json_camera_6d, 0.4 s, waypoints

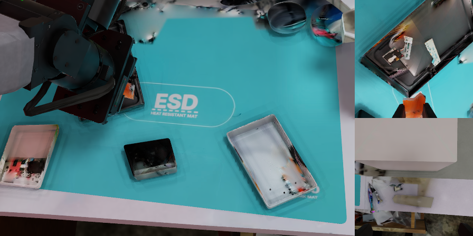R 405 -70 424, 10 -1 99, 99 1 -10, 92. L -76 -40 757, 21 13 97, 32 -94 6, 19. Camera 703, -11 -46 -88
{"right": {"position": [0.405, -0.070, 0.424], "rotation": [0.012, -1.000, -0.008, 0.995, 0.013, -0.104], "gripper": 0.092}, "left": {"position": [-0.076, -0.040, 0.757], "rotation": [-0.924, -0.302, 0.235, 0.323, -0.945, 0.055], "gripper": 0.019}}

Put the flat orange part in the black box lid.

{"right": {"position": [0.405, -0.070, 0.424], "rotation": [0.012, -1.000, -0.008, 0.995, 0.013, -0.104], "gripper": 0.092}, "left": {"position": [-0.082, -0.062, 0.763], "rotation": [-0.942, -0.228, 0.246, 0.226, -0.973, -0.036], "gripper": 0.008}}
